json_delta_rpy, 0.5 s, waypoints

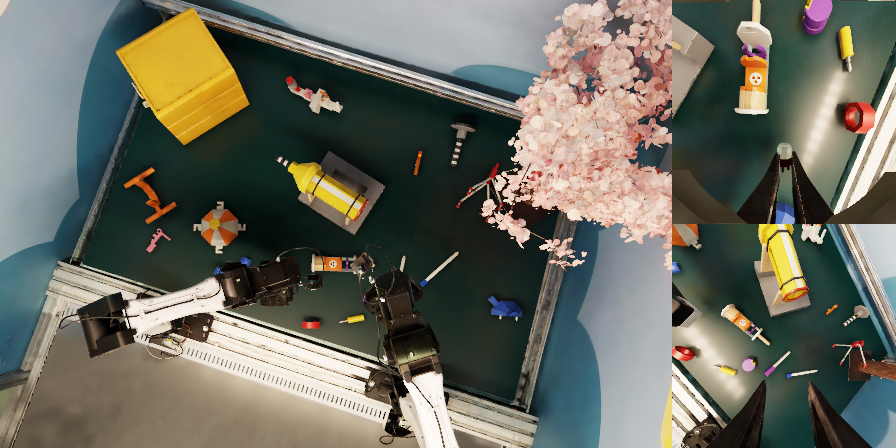R 243 -158 240, 48 24 -84, 79 -54 30, 42. L 172 44 75, 15 -36 -92, -94 -33 -3, 14. Camera 173 -67 1404, 12 4 -99, 30 -95 0

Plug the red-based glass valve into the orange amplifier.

{"right": {"position": {"x": 7.8, "y": 46.1, "z": 30.7}, "rotation": {"roll": -3.4, "pitch": -13.7, "yaw": 24.7}, "grip": 0.44}, "left": {"position": {"x": 11.6, "y": -19.3, "z": 29.7}, "rotation": {"roll": -5.0, "pitch": 0.0, "yaw": -25.5}, "grip": 0.00}}
